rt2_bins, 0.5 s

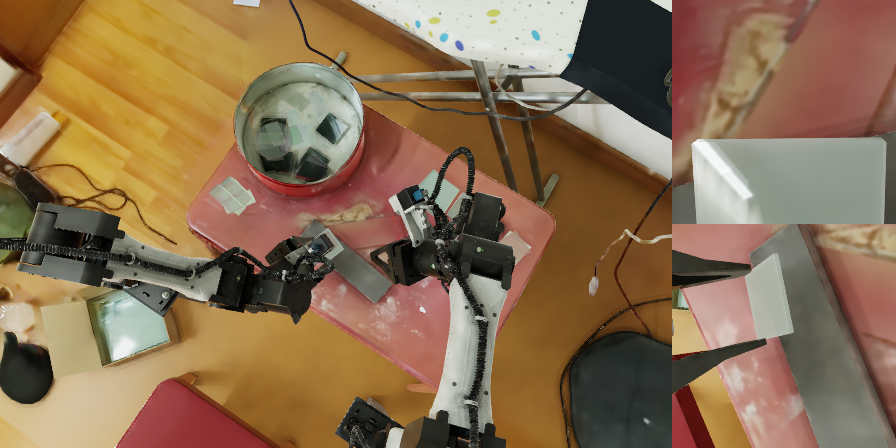R 281 -108 177, -13 64 -76, 74 -44 -50, 50. L 229 6 58, 74 -22 -63, -35 -93 -9, 51. Camera 112 -111 1038, 18 12 -98, 54 -84 0

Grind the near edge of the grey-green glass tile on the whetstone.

0 124 144 118 133 131 139 122 129 126 133 118 92 118 157
